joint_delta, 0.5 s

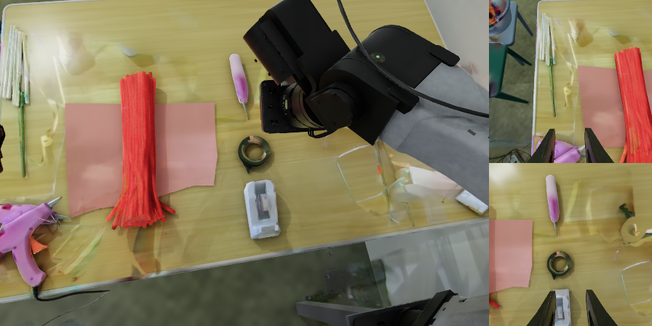R joints 34 99 89 -60 16 35, 356 -132 182, 44 -5 -90, -8 -100 2, 31. L joints -5 77 62 -35 -1 -2, 367 282 189, 64 -4 -77, -5 -100 1, 30. Camera 121 15 632, 33 -14 -93, -18 -98 9

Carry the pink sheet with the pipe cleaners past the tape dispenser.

R553622553562540579499 L467554408679478480499
